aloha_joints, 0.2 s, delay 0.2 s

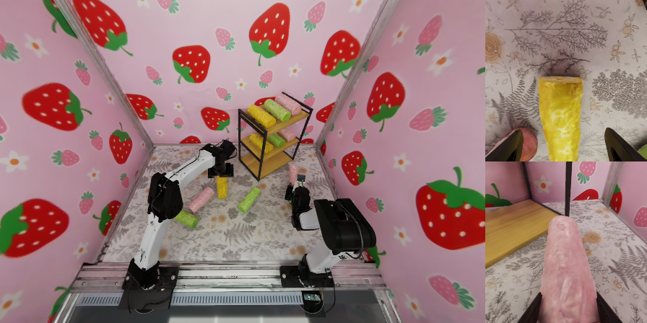R joints 3 98 19 57 14 4, 381 -331 75, 91 -21 -37, -21 -98 2, 41. L joints -33 136 124 -67 -9 -35, 439 53 90, 24 2 -97, 6 -100 -1, 81. Camera -52 -56 799, 64 0 -77, -1 -100 0
[-0.572, 2.370, 2.159, -1.169, -0.154, -0.612, 0.86, 0.046, 1.706, 0.327, 0.988, 0.240, 0.077, 0.44]

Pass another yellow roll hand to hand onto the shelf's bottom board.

[-0.572, 2.370, 2.159, -1.169, -0.154, -0.612, 0.87, -0.373, 1.787, 0.569, 0.696, -0.543, -0.321, 0.17]
